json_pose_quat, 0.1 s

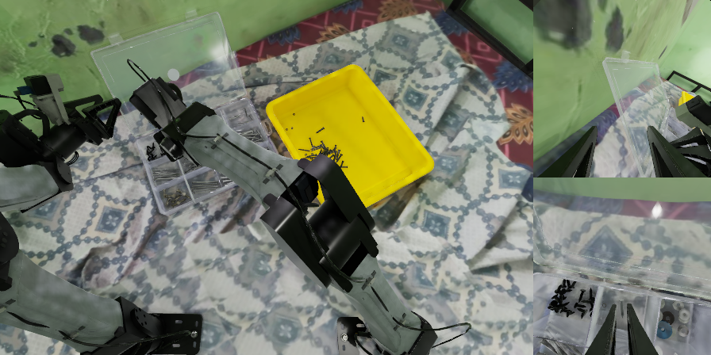R 408 202 42, 44 31 -84, 60 -80 2, 15. L 450 353 112, 87 -47 -15, -39 -85 36, 66. Camera 93 1 622, 35 1 -94, 2 -100 -1
{"right": {"position": [0.408, 0.202, 0.042], "rotation": [0.080, -0.908, -0.308, -0.272], "gripper": 0.015}, "left": {"position": [0.450, 0.353, 0.112], "rotation": [0.273, 0.756, -0.045, 0.593], "gripper": 0.066}}

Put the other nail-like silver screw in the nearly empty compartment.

{"right": {"position": [0.405, 0.206, 0.042], "rotation": [0.091, -0.905, -0.313, -0.273], "gripper": 0.014}, "left": {"rotation": [0.273, 0.757, -0.046, 0.592], "gripper": 0.067}}
